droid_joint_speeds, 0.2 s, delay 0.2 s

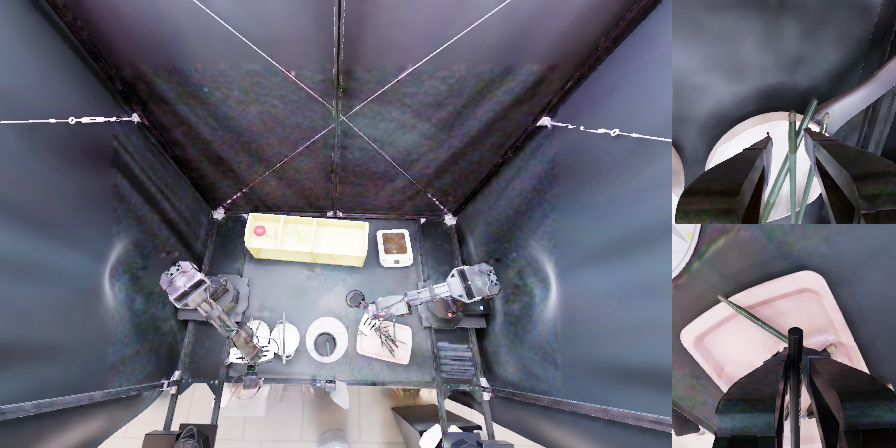R joints 11 0 34 8 51 44, -92 -155 69, -12 5 -99, 79 -60 -13, 3. L joints -45 1 38 -12 63 45, -203 312 61, 1 27 -96, -11 96 27, 20. Camera -216 3 1248, 44 -1 -90, 2 -100 2

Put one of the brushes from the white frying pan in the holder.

[0.00, 0.00, 0.00, 0.00, 0.00, 0.00, 1.00, 0.00, 0.03, 0.04, -0.01, -0.07, 0.01, 0.66]
